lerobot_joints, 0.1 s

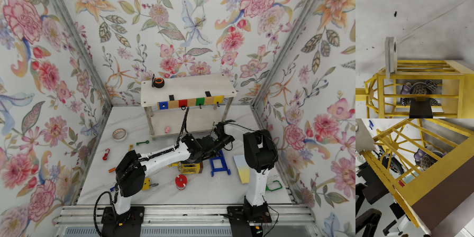R joints 14 117 79 -78 -57 -3, 252 -95 96, -44 75 -49, -19 -61 -77, 12. L joints -61 113 96 -66 -16 -62, 241 -21 118, 31 3 -95, 4 -100 -1, 39. Camera -110 31 878, 64 1 -77, 0 -100 -1
{"right_j1.pos": 13.9, "right_j2.pos": 117.2, "right_j3.pos": 78.6, "right_j4.pos": -77.7, "right_j5.pos": -56.8, "right_j6.pos": -2.9, "right_grip.pos": 13, "left_j1.pos": -60.5, "left_j2.pos": 112.5, "left_j3.pos": 95.8, "left_j4.pos": -65.7, "left_j5.pos": -15.9, "left_j6.pos": -61.9, "left_grip.pos": 42}

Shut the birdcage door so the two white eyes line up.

{"right_j1.pos": 16.4, "right_j2.pos": 109.5, "right_j3.pos": 76.7, "right_j4.pos": -80.5, "right_j5.pos": -47.4, "right_j6.pos": -9.3, "right_grip.pos": 60, "left_j1.pos": -59.8, "left_j2.pos": 105.9, "left_j3.pos": 93.7, "left_j4.pos": -70.8, "left_j5.pos": -13.9, "left_j6.pos": -58.9, "left_grip.pos": 43}
